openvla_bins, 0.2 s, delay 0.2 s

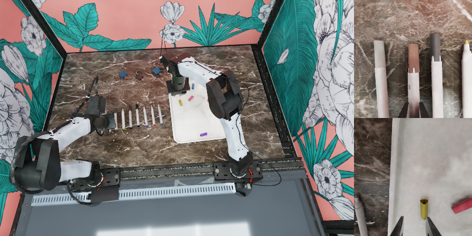R 0 -114 996, -5 40 91, 98 -17 13, 25. L -326 23 969, -4 4 100, 98 -19 4, 11. Camera 888, -2 -47 -88

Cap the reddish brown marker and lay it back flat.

127 127 128 129 128 129 74 129 129 131 128 129 128 0
